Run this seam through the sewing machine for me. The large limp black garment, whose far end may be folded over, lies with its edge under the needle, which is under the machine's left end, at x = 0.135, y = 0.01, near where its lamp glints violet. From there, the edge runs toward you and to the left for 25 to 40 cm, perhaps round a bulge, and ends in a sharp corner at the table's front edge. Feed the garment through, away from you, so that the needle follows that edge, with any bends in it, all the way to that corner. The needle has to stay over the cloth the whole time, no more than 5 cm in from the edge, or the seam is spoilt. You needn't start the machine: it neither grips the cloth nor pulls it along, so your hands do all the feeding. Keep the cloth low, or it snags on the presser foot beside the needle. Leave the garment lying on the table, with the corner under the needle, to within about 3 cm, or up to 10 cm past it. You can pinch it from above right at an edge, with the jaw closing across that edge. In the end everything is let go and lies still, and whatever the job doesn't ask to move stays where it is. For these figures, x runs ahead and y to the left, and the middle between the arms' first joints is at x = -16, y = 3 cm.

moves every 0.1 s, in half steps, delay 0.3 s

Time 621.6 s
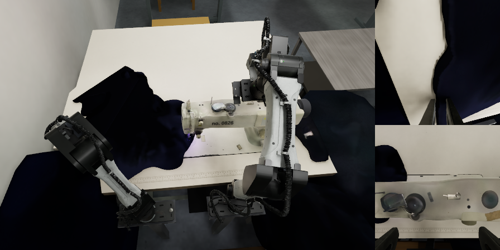C557 R553632364497589545600500508094 L417704335532595496589471536011

L502516502502500500492
L502514502
L502514502
L502514502
L502514502
L502514502
L502512502
L502510502
L502510502
L508504505502498502492
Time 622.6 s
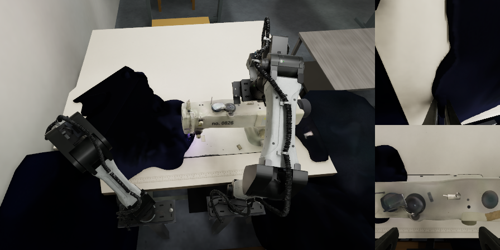C557 R553632364497589545600500508094 L417705335532594495589471537008

L513496509504496502492
L523496514504492502492
L534496519502490502492
L544496528502488502492
L547498532504486500492
L547496536504486498492
L545496538506486499492
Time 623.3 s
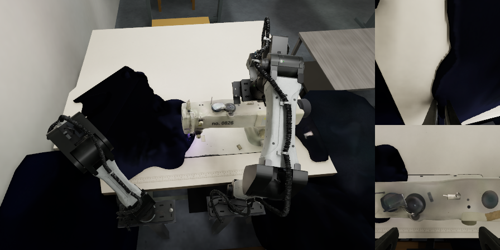C557 R553632364497589545600500508094 L419705336531595495588473538009

L537496533506488497492
L533496535506488497492
L527496535507490495492
L525496536507490495492
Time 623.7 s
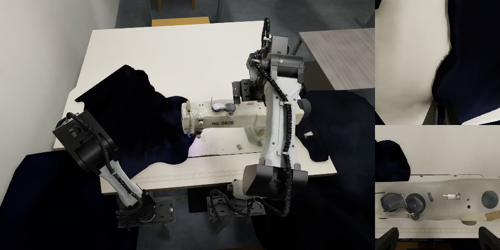C557 R553632364497589545600500508094 L423705339529596495588475542009

L523496538507492495492
L517496534507492495492
L515496535509492495492
L515496539508492497492
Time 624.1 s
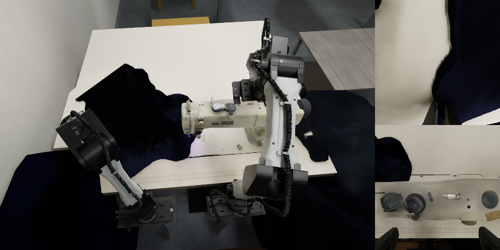C557 R553632364497589545600500508094 L426705341529596496587476543009

L512496541508494497492
L511496539508494497492
L509496533509494495492
L507496529508494497492
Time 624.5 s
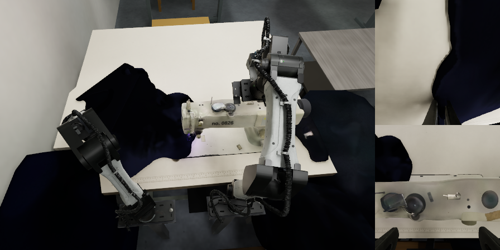C557 R553632364497589545600500508094 L427705343529596496586476544009

L507496529508494497492
L507496529508494497492
L507496529508494497492
L507496529508494497492
L507496529508494497492
L509492537509494495492
L512488543507494495492
L518488550507492495492
L526488550506490497492
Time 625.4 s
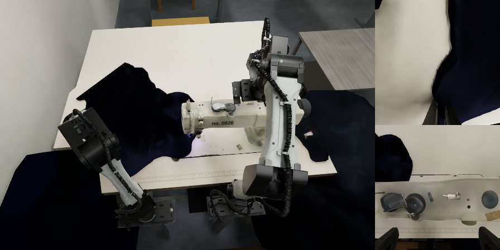C557 R553632364497589545600500508094 L427705343529596496586476545009

L534488543506486497492
L539488536506486497492
L546490526507484495492
L555490515507482495492
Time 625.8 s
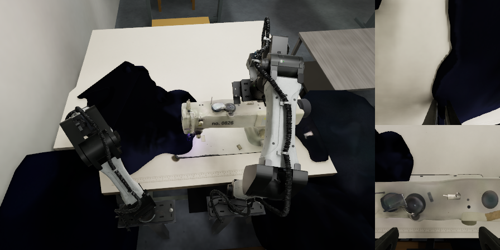C557 R553632364497589545600500508094 L429705347529595496586476545009

L566490504507478495492
L573490496507478495492
L554490499507482495492
L549490496506482497492
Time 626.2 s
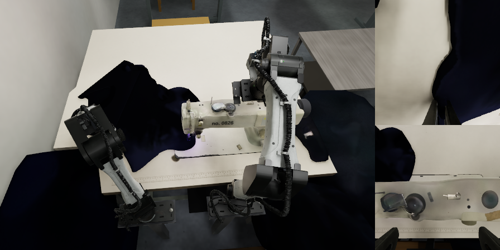C557 R553632364497589545600500508094 L433705349529596497584476549009

L545490496506482497492
L547490492506482497492
L541490496506484497492
L532490497504486498492
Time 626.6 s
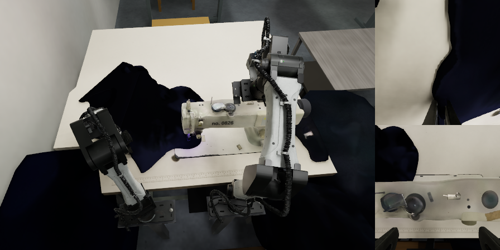C557 R553632364497589545600500508094 L441705347530596500580475554009

L530490499504488498492
L528490499504488498492
L528490499504488498492
L528490499504488498492
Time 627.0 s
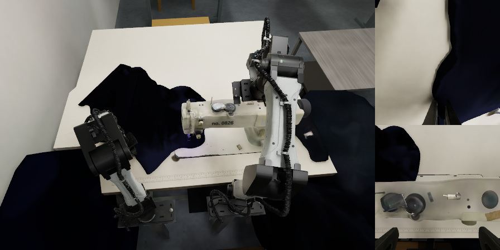C557 R553632364497589545600500508094 L446705345530595501578475558009

L524490498504490498492
L520488500504492498492
L516488501504492498492
L514488503504494496492
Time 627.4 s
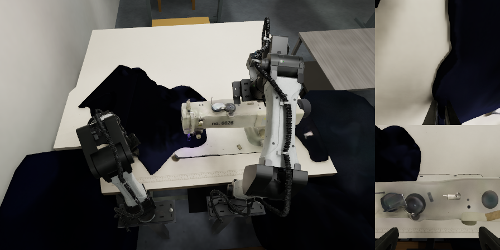C557 R553632364497589545600500508094 L448705344529596502576475560009

L512488503504494496492
L512488503504494496492
L512488503504494496492
L512490503504494498492
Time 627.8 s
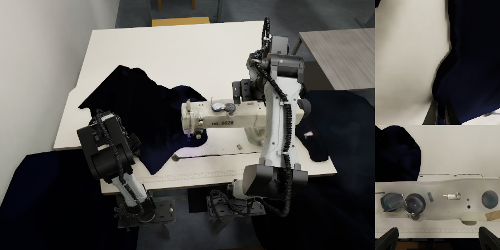C557 R553632364497589545600500508094 L449705344529596503576475561009

L508490505
L501490506
L497490506
L497492506
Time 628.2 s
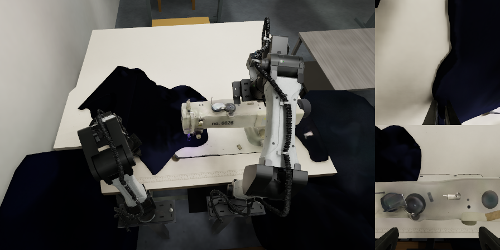C557 R553632364497589545600500508094 L451705344530595503574474562009

L495494506
L496496504
L496496504
L498496504
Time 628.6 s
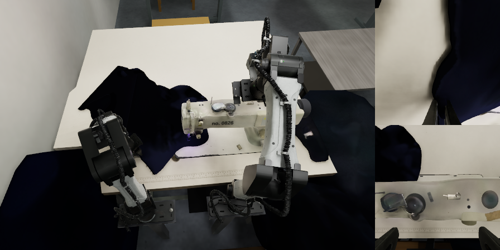C557 R553632364497589545600500508094 L451704344530595505574473562009

L498496504
L498496504
L498498504
L498498504
L498498504
L498498504
L498498504
L498498502
L498498502
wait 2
L508498499500498500492
L520500496500496500492
L541500492500490500492
L558504485498486500492
L568512484496482498492
